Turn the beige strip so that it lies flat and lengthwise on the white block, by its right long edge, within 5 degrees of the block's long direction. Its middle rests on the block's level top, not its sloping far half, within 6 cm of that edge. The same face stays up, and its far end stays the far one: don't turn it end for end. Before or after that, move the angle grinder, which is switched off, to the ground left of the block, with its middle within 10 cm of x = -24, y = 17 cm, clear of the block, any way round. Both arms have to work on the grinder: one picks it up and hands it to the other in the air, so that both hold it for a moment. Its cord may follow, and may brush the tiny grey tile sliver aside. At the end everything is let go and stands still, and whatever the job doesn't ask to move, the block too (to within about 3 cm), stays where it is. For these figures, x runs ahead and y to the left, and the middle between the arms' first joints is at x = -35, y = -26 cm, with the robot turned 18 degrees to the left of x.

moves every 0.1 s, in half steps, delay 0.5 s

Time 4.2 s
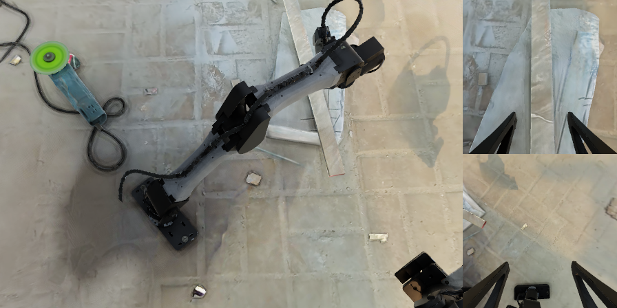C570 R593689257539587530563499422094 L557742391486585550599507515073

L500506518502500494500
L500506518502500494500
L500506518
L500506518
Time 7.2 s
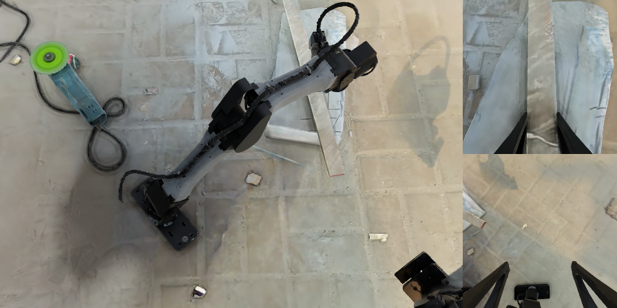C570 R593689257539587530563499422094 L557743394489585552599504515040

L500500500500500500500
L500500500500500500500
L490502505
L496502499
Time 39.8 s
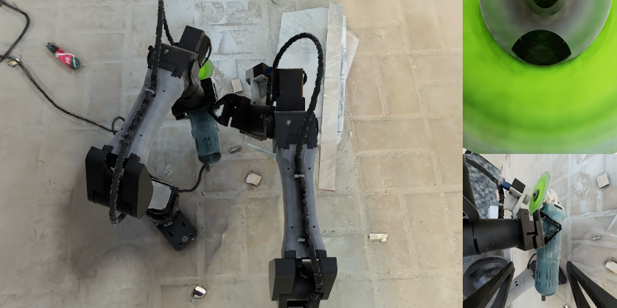C570 R498703346431562537567574502079 L486725358518598506596481521060

R517512496494504495500 L511492509505502494490
R517512496494504495500 L508494509
R517510496495504496500 L505496510
R517510496495506496500 L505496510
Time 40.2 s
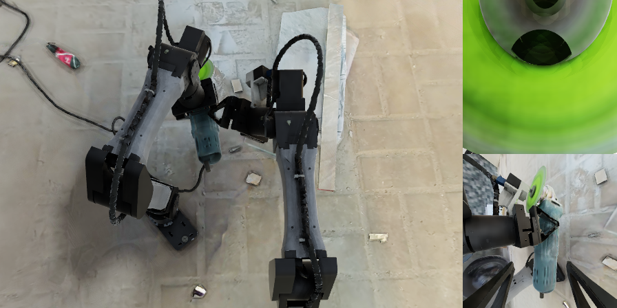C570 R499704345431563536568573502079 L486724358518598506596481520060

R517510496495506496500 L505496510
R517510496495506496500 L505496510
R517510496495506496500 L505496510
R517510496495506496500 L505496510
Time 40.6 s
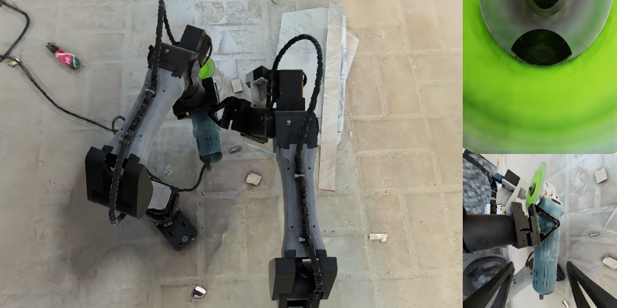C570 R499704345431563536568573501079 L487724358520598507596479520060

R515508497495504496500 L505496510
R513502498 L503498508
R508498497 L502498507
R503498497 L502500504
R503496497
R501496498
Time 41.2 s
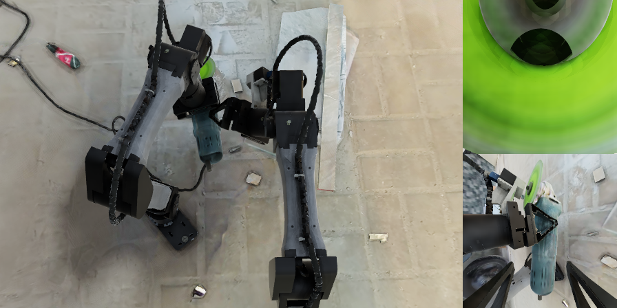C570 R500706345433565536569572500079 L487724358520598507596479520060

R501496498
R501496498
R501496498
R501496498
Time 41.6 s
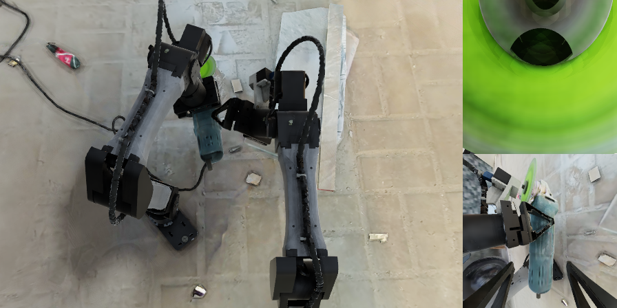C570 R501706345433565536570572498079 L488723359521597508596478519060

R493506502
R483518507
R470534511
R461546514499500502500
R450542512
R449532514
R454526513506500502500
R460522513506502502500
R465514510506502502500
R468506509507502501500
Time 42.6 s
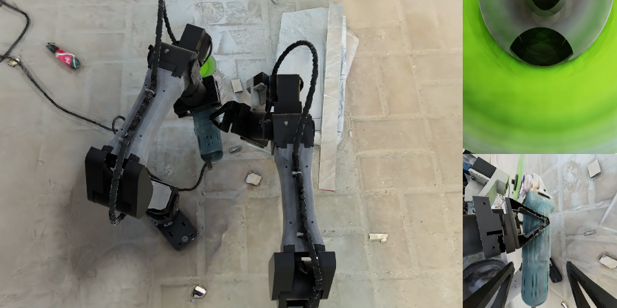C570 R497713345433567534570572496079 L488723359521597508596478519060

R478496507507502501500
R485490505507502501500
R489484504506500502500
R490482502
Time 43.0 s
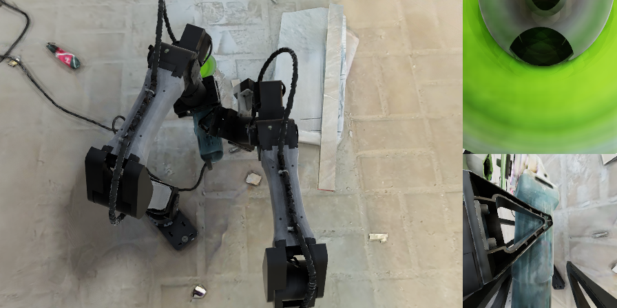C570 R491720346433567533569572496079 L488723359521597508596478519060

R492482501
R492482501
R492482501
R492482501
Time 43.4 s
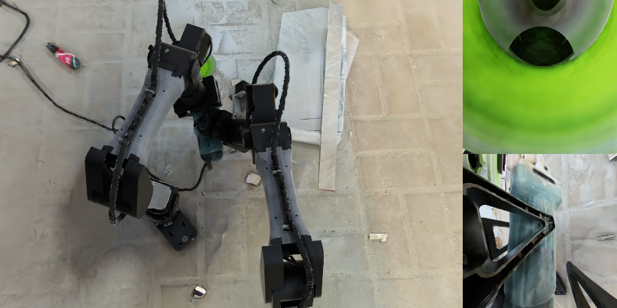C570 R490722346433566534570572496079 L488723359521597509596478519060

R492482501
R492484501
R493484499
R496484499
R497486500
R498486499
R498486499
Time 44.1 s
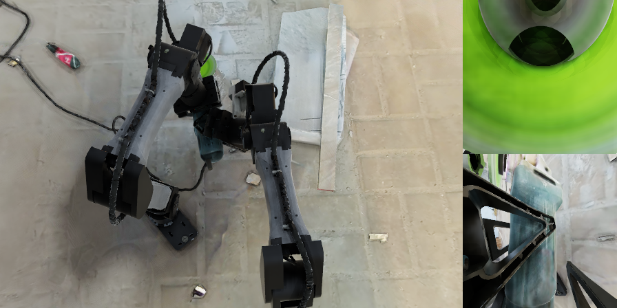C570 R489722347433566534569572497079 L488723359521597509596478519060

R498486499
R498486499
R498486499
R498486499
R498486499
R498490499
R497494500
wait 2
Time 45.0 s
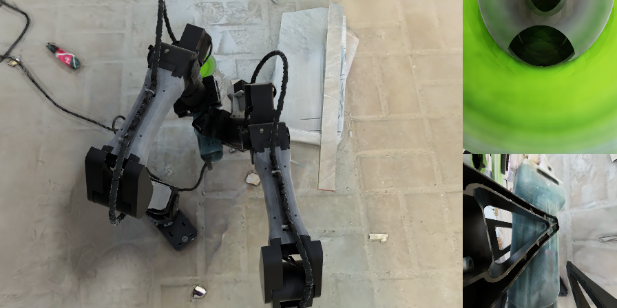C570 R489721347433566535569572497079 L488723359521597509596478519060

hold
hold
hold
R502500501500500500460
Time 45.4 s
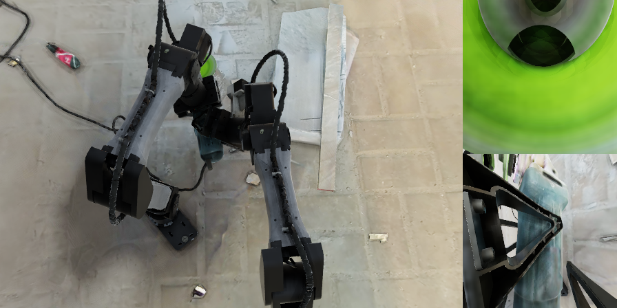C570 R489720346433565535569572498079 L488723359521597509596478519060

R502500501500500500460
R502500501500500500460
R502502501501502498460
R502502501501502498460
R502502501501502498460
R500484503507500501490 L497504497497500503490
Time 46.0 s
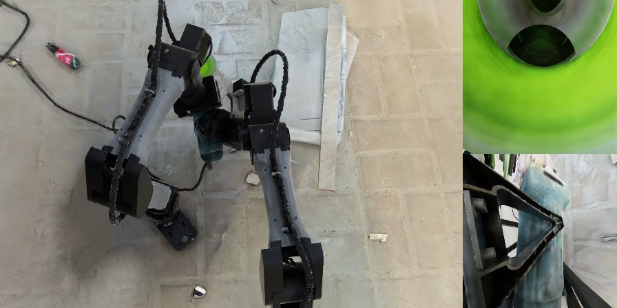C570 R488720346432565535569573498056 L488723359521597508596477519060

R497464503516498503490 L495506496
R493440505524496505490 L494508495496498505490
R491418508533492508490 L491512492493498505490
R491420508533492508490 L492512493493498505490
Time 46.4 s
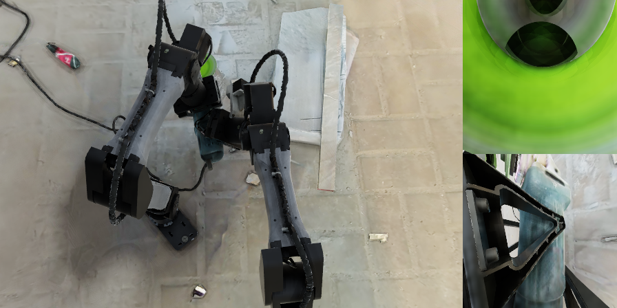C570 R488720346432565535569573498056 L488723359521597508596477519060

R492422509533492508490 L492512493493498505490
R492422509533492508490 L495512493493498505490
R492422509532492509490 L494512495495498506490
R492422509533492508490 L494512495495498506490
R492422509532492509490 L493512496495498506490
R491422511532492509490 L493514496495498506490
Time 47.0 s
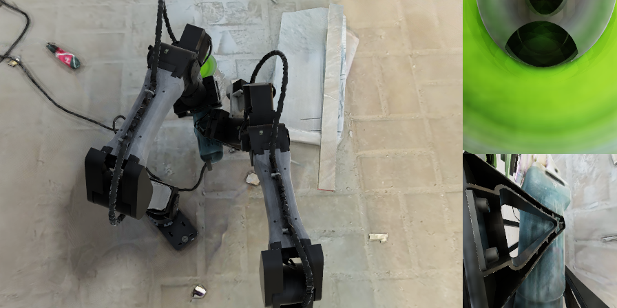C570 R488719346433565536569573498056 L488723359521597508596477518060

R491422511530492508490 L493514496495498506490
R491422511532492509490 L493514496495498506490
R491422511532492509490 L493514496495498506490
R491422511532492509490 L493514496495498506490
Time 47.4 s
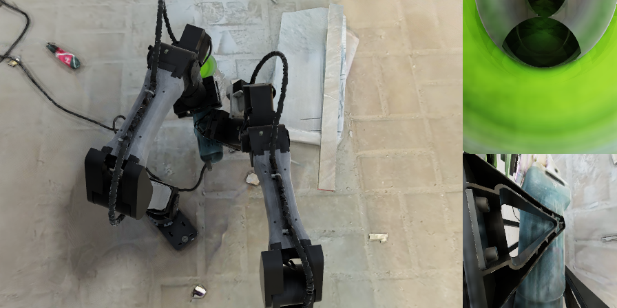C570 R488719346433565536569573498056 L488723359522597508596477518060

R491422511532492509490 L493514496495498506490
R491422511530492508490 L493512496495498506490
R492422512530492508490 L493512496495498506490
R491424513532492506490 L493512499495496506490
R491424513532492506490 L493512499495496506490
R491410513537490509490 L492512503495498506520
R493398515543490508490 L491512508495498506520
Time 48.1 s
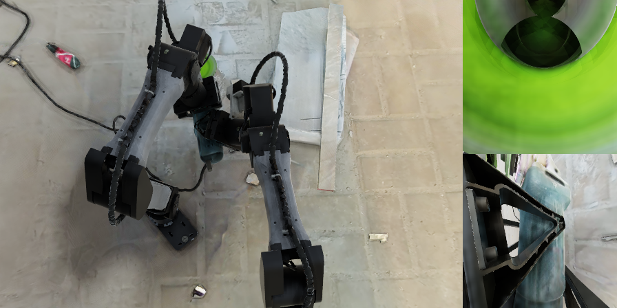C570 R488719346433565536569573498057 L488723358521597508596477518060

R490394521552488510490 L486496507496498505517
R486374535565486514490 L476490500492500509500
R472356563582482521490 L458470503490500512500
R461342591600478525490 L444454504487500515500
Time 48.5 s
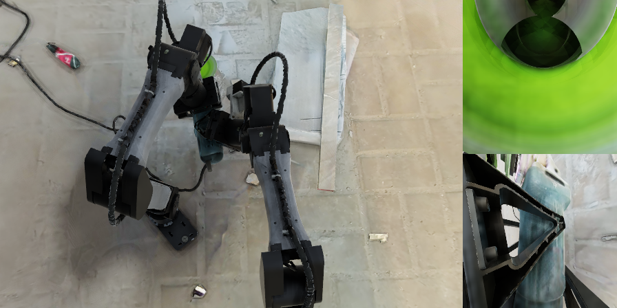C570 R488719346433565536569573498057 L488723358521597508596477518061

R449344614606476528490 L424458508491500519500
R438352629606476531490 L410476507493502520500
R426364637602474532490 L394498503498500524500
R418382638597472531490 L388504507505498525500
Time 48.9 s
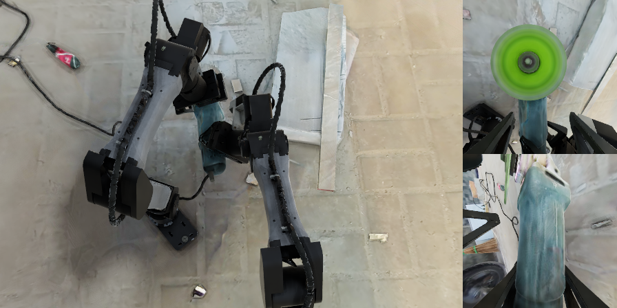C570 R490731340437572529572568487057 L489715362526595514594471519078

R420380624590470530490 L401508507509500523500
R423362613589470532490 L413506509509502523500
R436344598593472530490 L440516509503506521500
R444330592599474530490 L462526510496508517500
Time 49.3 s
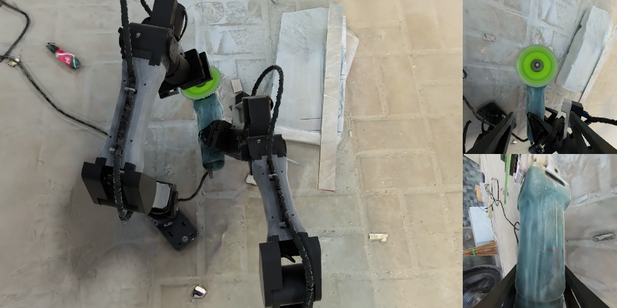C570 R489733348436566539570571496057 L478703366525594524593470523078

R450326589604476529490 L475534507491508516500
R451340584606476528490 L476534506490506515500
R456364576597476526490 L478536504488504514500
R457382568591476523490 L478536504487504512500
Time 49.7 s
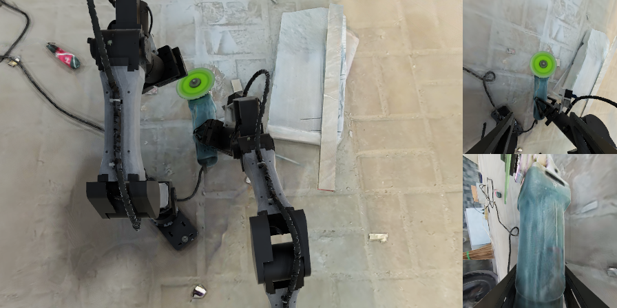C570 R485751354435567536569572493057 L466699367519592535593471524078

R460396568587478522490 L477536502487502512500
R461416564584480519490 L479536503487502512500
R464432556568482516490 L479536503487502512500
R468448549555484513490 L479536503487502512500
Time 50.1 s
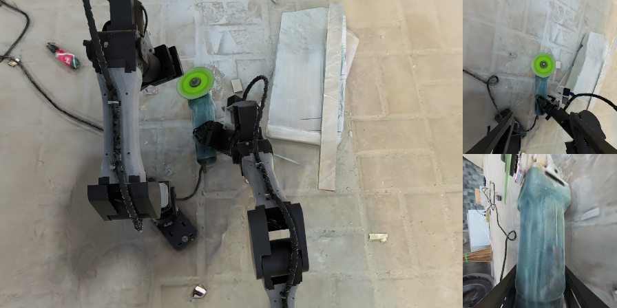C570 R484754356434562542568573498057 L466698368519591536593472522078

R476476537536488510490 L479536503487502512500
R482508524522492506490 L479536503487502512500
R489550504504496501490 L479536503487502512500
R496594483484498497490 L480534501487502512500
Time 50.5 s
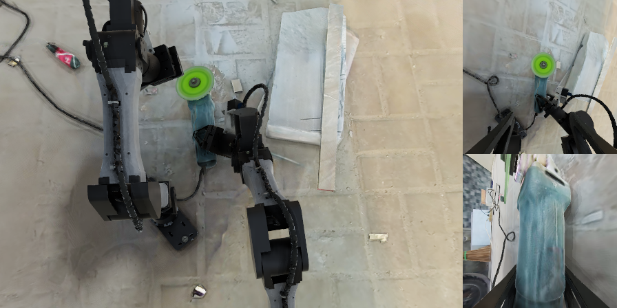C570 R483757357432556547566575506057 L466698368519591536594472522078

R497590485486498498490 L485532503487502509500
R496588486486498498490 L490522499492500506500
R496586486485498495490 L494514498495500503500
R496586486485500495490 L494512498
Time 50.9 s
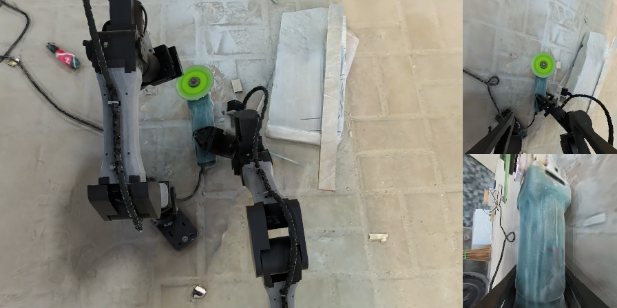C570 R483757357431555547565575507057 L466699368518592536594473521078

R496586486485500495490 L497510497
R496586486485500495490 L497510497
R496586486485500495490 L497510497
R496586486485500495490 L497510497
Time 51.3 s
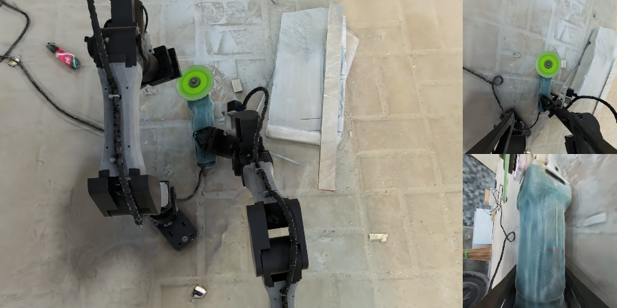C570 R483758357430554547565576508057 L464701368515593532595477521078

R496586486485500495490 L497510497
R496586486485500495490 L497510497
R496586486485500495490 L497510497
R496586486485500495490 L497508497
R496584486485500495490 L498504499
R496586486485500495490
R511610469475502492526
R525636453464506490526
R531626455464506490522
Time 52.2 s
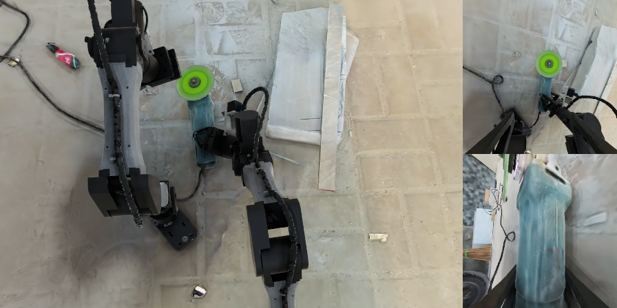C570 R483758357430554547565576508057 L464702368515594531595477521078

R542626454462506486500
R556604451462506486500
R571582445461508487500
R576530439464508490500
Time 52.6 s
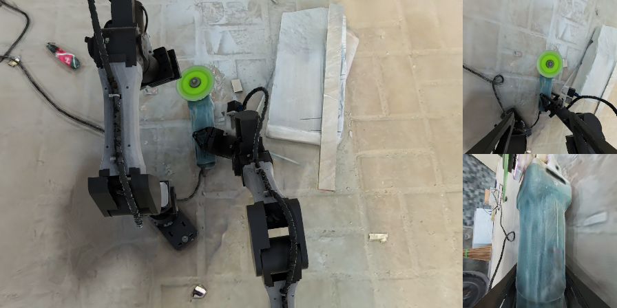C570 R483757357429553546563577510080 L464702368515594531595478522078

R569480435470508492500
R549432434478504494500
R534408437485500495500
R527428439484500497500
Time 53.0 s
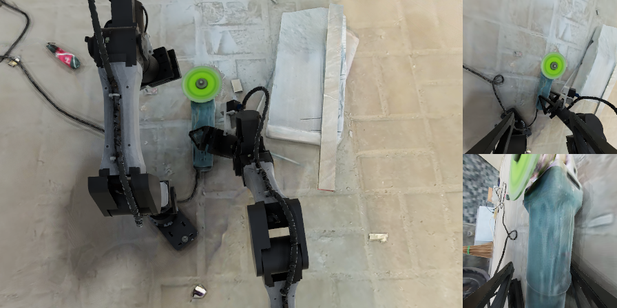C570 R485757356429553545564576511081 L464702368515594531595478522078

R526460443481500497500
R524516460474502496500
R522554474470504495500
R517574483468504494500
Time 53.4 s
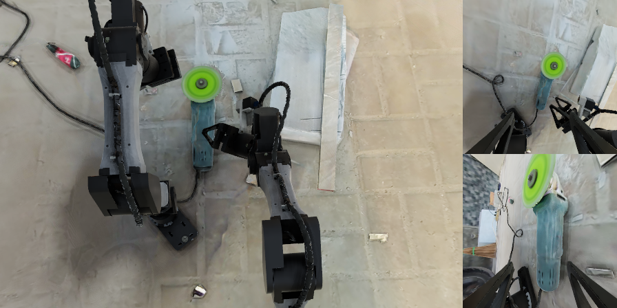C570 R492741352430553548564576509081 L464702368515594531595478522078

R516578487470506495500
R516574490473506495500
R517572493476506495500
R517572493476506495500
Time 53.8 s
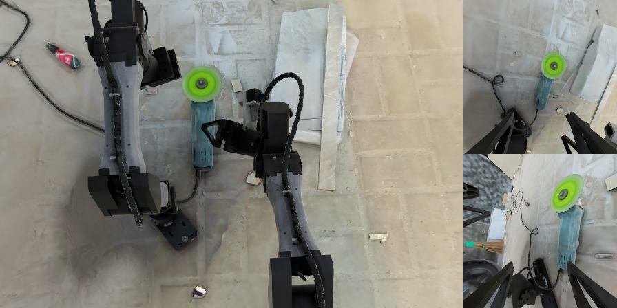C570 R494722346428549549563576516081 L464702368515594531595478522078

R517572493476506495500
R517572493474506493500
R517572493476506495500
R515568495476506495500
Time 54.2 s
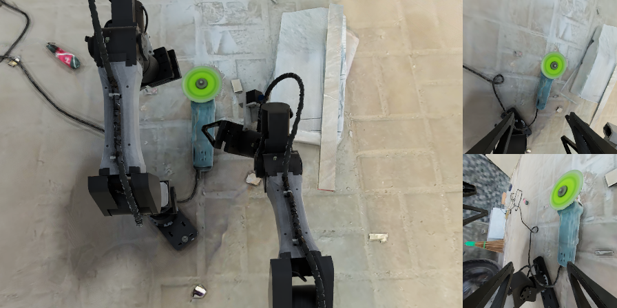C570 R494722345428550548563576515081 L464703368515594530595478522078

R515566497478506494500
R515566497478506494500
R515566497478506494500
R515566497478506494500
R515566497478506494500
R515564497478506494500
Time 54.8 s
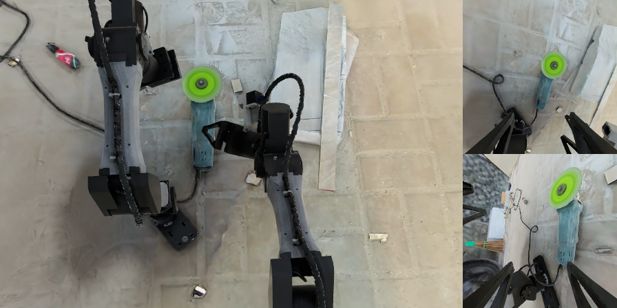C570 R494723345428551547563576513081 L464703368515594530595478522078

R515564497478506494500
R514560499481504494500
R510552501485504495500
R510548501485504495500
R509548502485504495500
R509548502487504497500
